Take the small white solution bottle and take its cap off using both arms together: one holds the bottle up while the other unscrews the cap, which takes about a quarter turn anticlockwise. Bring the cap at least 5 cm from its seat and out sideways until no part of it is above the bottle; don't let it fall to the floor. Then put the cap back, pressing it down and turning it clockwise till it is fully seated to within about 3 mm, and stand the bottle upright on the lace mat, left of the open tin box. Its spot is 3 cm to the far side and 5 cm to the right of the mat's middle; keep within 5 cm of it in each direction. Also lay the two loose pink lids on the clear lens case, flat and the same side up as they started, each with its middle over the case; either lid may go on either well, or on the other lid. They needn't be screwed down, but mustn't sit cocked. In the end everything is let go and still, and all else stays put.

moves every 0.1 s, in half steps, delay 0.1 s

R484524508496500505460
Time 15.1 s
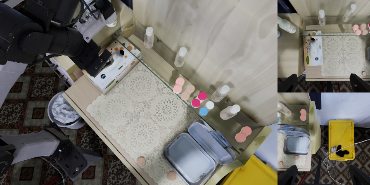C571 R568624221532589533572499431092 L473622319536586535569501428092

R467548515491500508460
R467546515493502507472
R462542516493504504492
R464538515496508501500
R458546516494508502500
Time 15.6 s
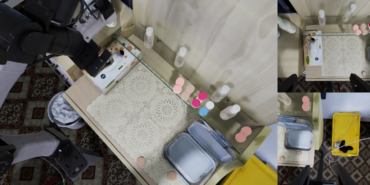C571 R562635224524593528574501433046 L473622319536586535569501428092

R458554516491508504500
R461554517491510504500
R461554517492510503500
R461554517493512504500
R461554517493512504500
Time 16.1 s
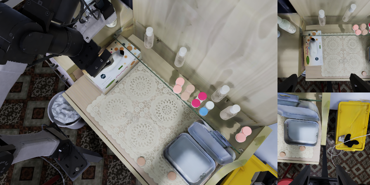C571 R551650229515597519575501433046 L473622319536586535569501428092

R462552518493512504500
R460558520492510506500
R461562521490510507500
R461566521487510506500
R460570522486510507500
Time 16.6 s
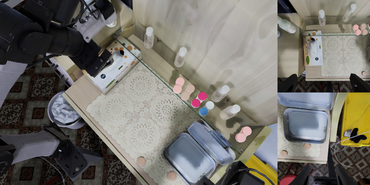C571 R542661232509599514574502432046 L473622319536586535569501428092

R460570522486510507500
R463566520488510508500
R463562517488510508500
R467554515490508507500
R468548514492506506500
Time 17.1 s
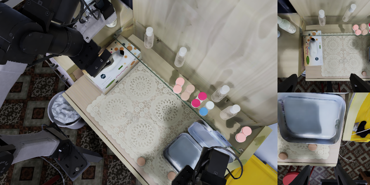C571 R534674237504600505572501431046 L473623319536586535569501428092

R475536510493506507500
R476530507494506506500
R476526504493506507500
R474526501493504507500
R477524498493502507500
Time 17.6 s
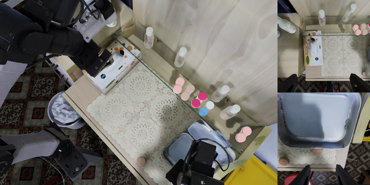C571 R532680240502600503571500430046 L473623319536587535569501428092

R479520497493502507500
R479518497493502507500
R478520496493502507500
R476520497493502507500
R478518493493502507500
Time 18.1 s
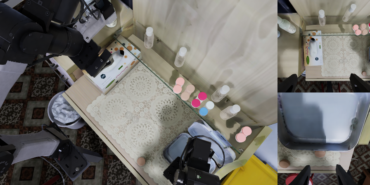C571 R530683241501600502571501429046 L473623319536587535569501428092

R481512493492502506500
R484510491493502504500
R486508490493502504500
R486506490493500504500
R488506489493500504500
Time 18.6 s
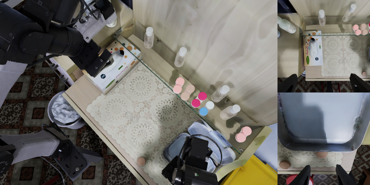C571 R529684242500600502570501429046 L473623319536587535569501428092

R488506489493500504500
R491504490493500504500
R493502490495500503500
R495502489
R498500489
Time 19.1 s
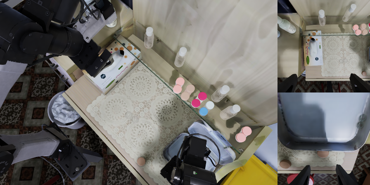C571 R528685242499600500570501429046 L473623319536587535569501428092

R497500492
R499498496
hold
hold
hold
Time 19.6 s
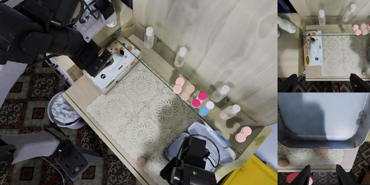C571 R527685240498600499570500429046 L473623319536587535569501428092

hold
R499518503
R498534501
R498540504
R500540514
R502534525508500497500
R502530525508502497500
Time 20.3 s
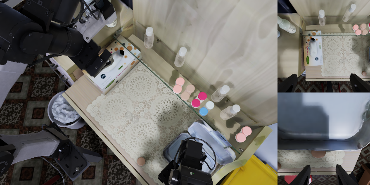C571 R526690238497600495570499429046 L473623319536587535569501428092

R504528524508502497500
R503524522508502497500
R503518519508502497500
R503518519508500497500
R503520519506500498500
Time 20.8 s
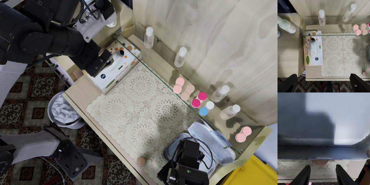C571 R526694238497600496570499429046 L473623319536587535569501428092

R502522518506500498500
R504518517506500498500
R504512517506500498500
R505506518506500498500
R504506517506500498500
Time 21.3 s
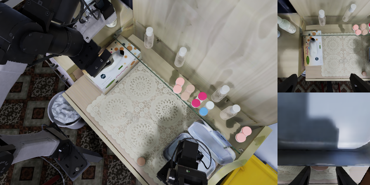C571 R526696238497600496570499429046 L473623319536587535569501428092

R504506517506500498500
R504506517506500498500
R502504513
R501502509
R501500504
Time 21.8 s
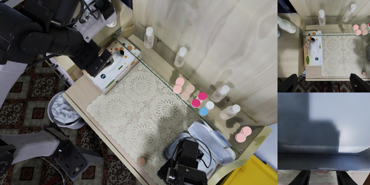C571 R526697240498600498570500429046 L473623319536587535569501428092

hold
hold
hold
hold
R500500500500500500477
R500500500500500500477
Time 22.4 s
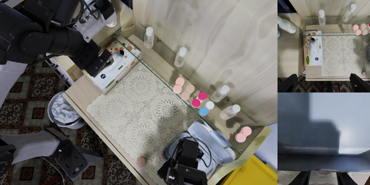C571 R526697241498600499570501429035 L473623319536587535569501428092

R500500500500500500489
R500500500500500500494
R500500500500500500494
R500500500500500500494
R500480500500500500505
R500460500
R492430506500492500500
R487402516502484499500
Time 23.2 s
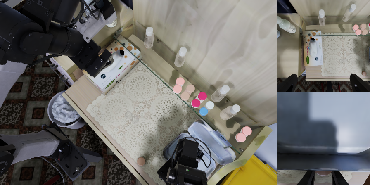C571 R526696240498600498570500429029 L473623319536587535569501428092

R477412530504468499500
R467438530502456499500
R461466524497446499500
R460478527496442501500
R465484538497442499500
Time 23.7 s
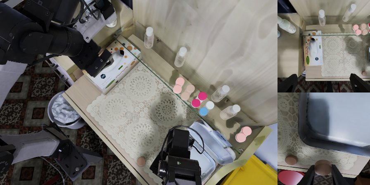C571 R519686247498600499586501448029 L473623319536587535569501428092

R469486543497440499500
R469486550499440498500
R471486553500438500500
R472486555500438500500
R473488557499438498500
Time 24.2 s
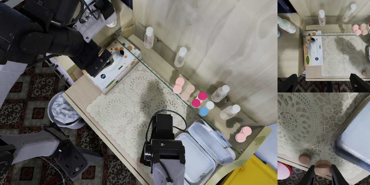C571 R513686256499600498597501478029 L473623319536587535569501428092

R471488558499438498500
R471490558499436498500
R472490555497436499500
R475490556497438499500
R474490554497438499500
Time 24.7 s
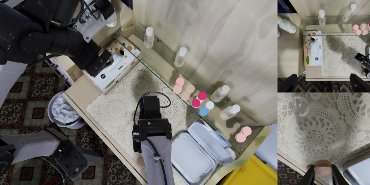C571 R507687269499600498599501514029 L473623319536587535569501428092

R473490552497436499500
R471490551497436499500
R474490547497440499500
R482490531496452498500
R487492523494458499500
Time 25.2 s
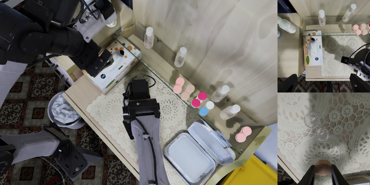C571 R501687281500600499589501547029 L473623319536587535569501428092

R489492519494464499500
R490492521496466498500
R492492513496472498500
R492492510496476498500
R495492511496478498500
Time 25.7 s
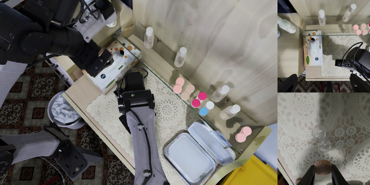C571 R498688285500600499579501562029 L473623319536587535569501428092

R495492513497478499500
R497492509497482499500
R497492509497482499500
R497492509497482499500
R497492507497486499500
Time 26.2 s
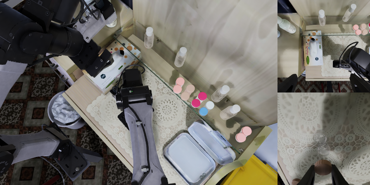C571 R497688288500600499572501569029 L473623319536587535569501428092

R498492501496490498500
R499492498496492498500
R500492500497494499500
R502494499497494499500
R503494501497494499500
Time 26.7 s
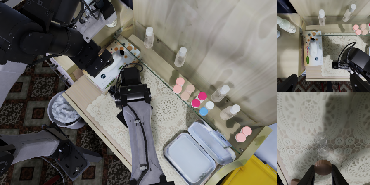C571 R496687289500600498571501571029 L473623319536587535569501428092

R503494501
R503496498
R502498496
hold
hold
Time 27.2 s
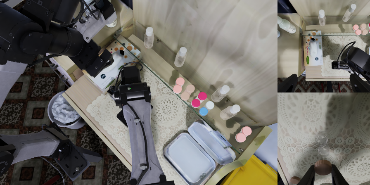C571 R496687288501600497569502573029 L473623319536587535569501428092

hold
hold
R487506513
R472510523
R461518531
R458520524
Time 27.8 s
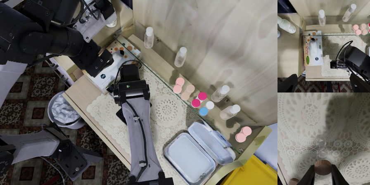C571 R495687291501600498568501573029 L473623319536587535569501428092

R466518513
R479518505
R491518501499506498500
R496520501500506500500
R496524501
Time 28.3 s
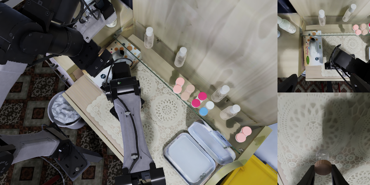C571 R490691294501600497567502574029 L473623319536587535569501428092

R496528501
R496534501
R496536501
R494530502
R495524503
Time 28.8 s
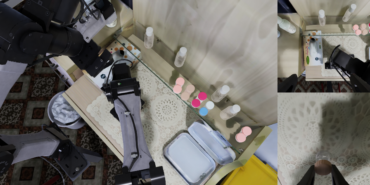C571 R490693293501600497567502574029 L473623319536587535569501428092

R495520503
R494520502
R494518502
R496520501
R496516501
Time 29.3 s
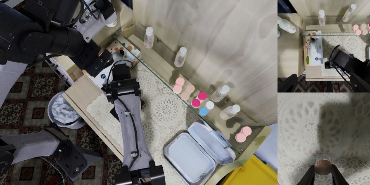C571 R490694294501600497568502573029 L473623319536587535569501428092

R496510501
R497504502
hold
hold
hold
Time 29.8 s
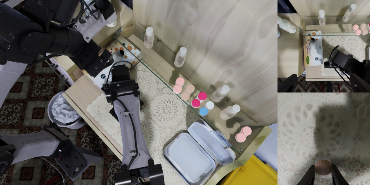C571 R489695294501600498569501572029 L473623319536587535569501428092

hold
R501502497497500499516
R501502497497500499516
R501500497499500498511
R500494500
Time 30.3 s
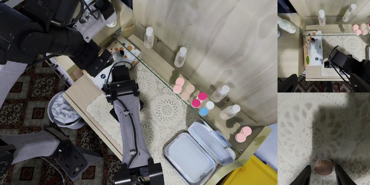C571 R489697294501600497569502572044 L473623319536587535569501428092

R500492500
R500492500
R503470501
R503448501
R506418484
R512396468
R521414438
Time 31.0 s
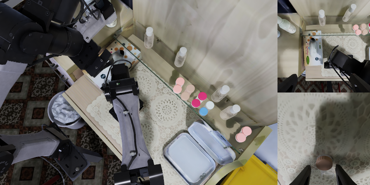C571 R490693292501600495569503572044 L473623319536587535569501428092

R526428420
R531452409
R522468454511500502500
R521478467514500503500
R523482465517500503500
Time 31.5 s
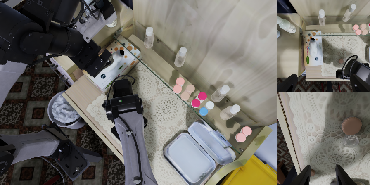C571 R493687276502599490569506572044 L473623319536587535569501428092

R530484441516500502500
R532476444517500503500
R531474460519500504500
R527478472519500504500
R522482483517498503500
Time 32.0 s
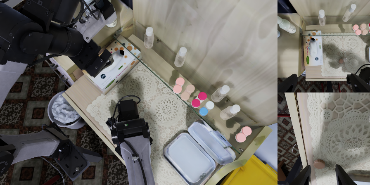C571 R496688261502599490569506572044 L473623319536587535569501428092

R518484488516498502500
R516482492516498502500
R518482490514498503500
R517480493513498501500
R518482498513498501500
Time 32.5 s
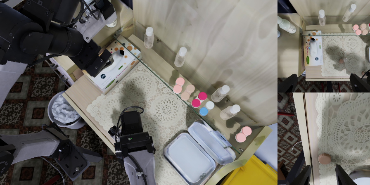C571 R498689255501600492569505572044 L473623319536587535569501428092

R513482501513498501500
R514482500511498502500
R516482499511498502500
R515482497511498502500
R514482500511498502500
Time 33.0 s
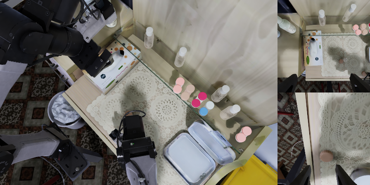C571 R499689252501600492569505572044 L473623319536587535569501428092

R512482507513498501500
R509482510513498501500
R509482510511498502500
R509480510511498502500
R509480510511498502500
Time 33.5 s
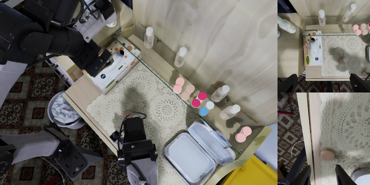C571 R500689252501600493569504572044 L473623319536587535569501428092

R508484509510498501500
R503492505
hold
hold
hold
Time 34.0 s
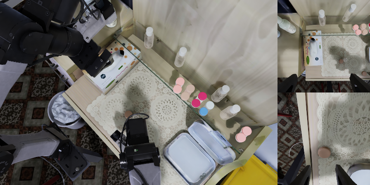C571 R500687252500600497568502573044 L473623319536587535569501428092

hold
R502516499
R503530501
R504536499
R502534503
R501534504
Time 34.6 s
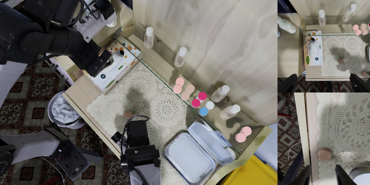C571 R501689252500600498568501573044 L473623319536587535569501428092

R501534504
R501536502
R503536501
R503536498493502500500
R503536498493502500500
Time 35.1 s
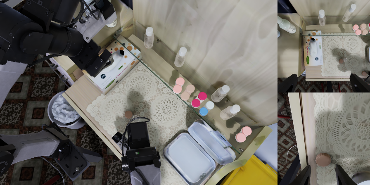C571 R501693253500600500568500573045 L473623319536587535569501428092

R501532497493500500500
R501528497494500499500
R501522497494500499500
R501520494494500499500
R501520494493500500500
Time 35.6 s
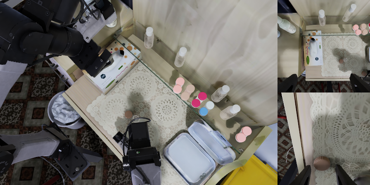C571 R501695253500600500569500573045 L473623319536587535569501428092

R500520493492500498500
R501516494493500500500
R501510497
hold
hold
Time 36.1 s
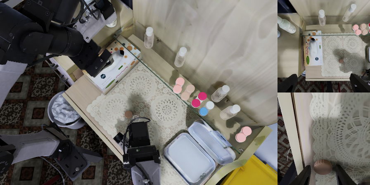C571 R501697252500600497568502573045 L473623319536587535569501428092

hold
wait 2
R500498500500500500479
R498498501500500500479
R498498501500500500488
R498498501500500500495
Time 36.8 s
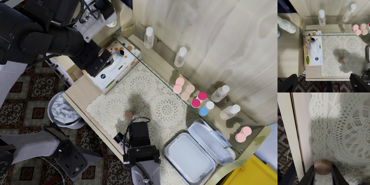C571 R502697252501600497569502573029 L473623319536587535569501428092

R498498501500500500495
R498498501500500500495
R498478501500500500505
R498458501
R496430522
R493408543
R490426564
R491464566494498499500
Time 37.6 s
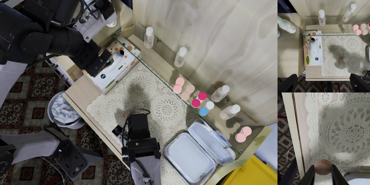C571 R501688260500600501569499573029 L473623319536587535569501428092

R491500559487496499500
R494506533487496499500
R494498541492496498500
R492490546494496499500
R490492557
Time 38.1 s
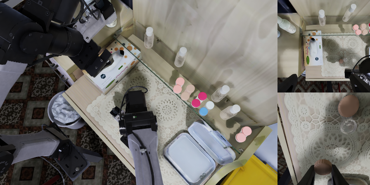C571 R499687273500600499568501574029 L473623319536587535569501428092

R492496539
R494496523494496499500
R495494518494496499500
R495494518
R496494515
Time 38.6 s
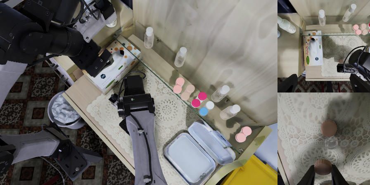C571 R498687284500600499567500574029 L473623319536587535569501428092

R497496509
R496496505
R496496505
R496496508
R495496511
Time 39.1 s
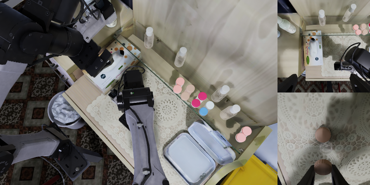C571 R498687287500600499567501574029 L473623319536587535569501428092

R496496505
R498496497
R497496492
R498496494
R497496495
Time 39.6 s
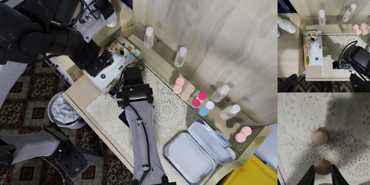C571 R498687289501600498567501575029 L473623319536587535569501428092

R498498497
hold
hold
hold
hold
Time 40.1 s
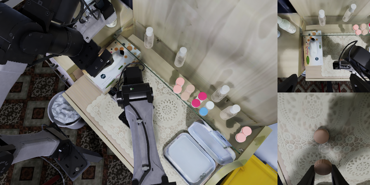C571 R498687288501600497567502575029 L473623319536587535569501428092

hold
R497512507
R495524513
R493528514
R493528514
R494522516506498501500
R492518517508498502500
R495520513507498500500
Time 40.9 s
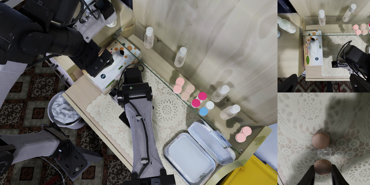C571 R498691289501600495566503575029 L473623319536587535569501428092

R494526509
R495530503
R496534501
R496530501
R496524501
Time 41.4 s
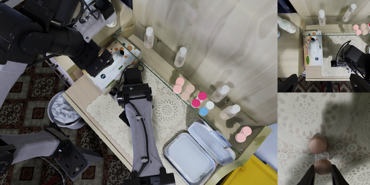C571 R497693290501600497566502575029 L473623319536587535569501428092

R494518499
R496516498
R496516498
R496516498
R494512499
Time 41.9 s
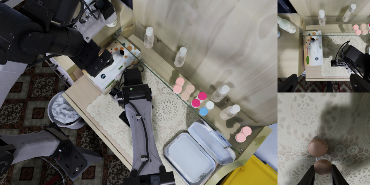C571 R497694290501600497566502575029 L473623319536587535569501428092

R494506502
R494502502
hold
hold
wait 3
R500500500500502500517 L500500500500500500483
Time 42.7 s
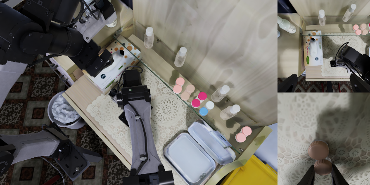C571 R497695290501600497566501575029 L473623319536587535569501428092

R502500499500502500517 L500500500500500500483
R502500499498502501511 L500500500500500500491
R503496501
R503496501
R503496501
R503474501 L498506511505496497500
R503452501 L497514521512494492500
